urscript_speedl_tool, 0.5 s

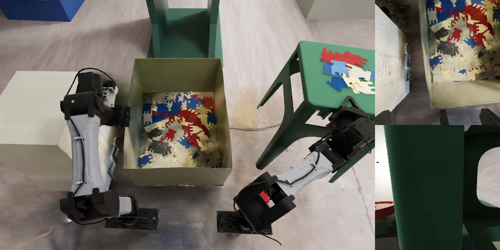R 502 558 443, 41 0 91, -5 100 2, 25. L -269 635 443, 2 89 45, 100 0 -4, 92. Camera 1232, -2 84 55, 100 2 0

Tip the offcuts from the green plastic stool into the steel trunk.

speedl(in_tool([-0.120, -0.069, -0.036, 0.13, -0.14, -0.11]), a=5) # right
rq_move(255) # right
speedl(in_tool([0.000, 0.000, 0.000, 0.00, 0.00, 0.00]), a=5) # left
rq_move(0) # left
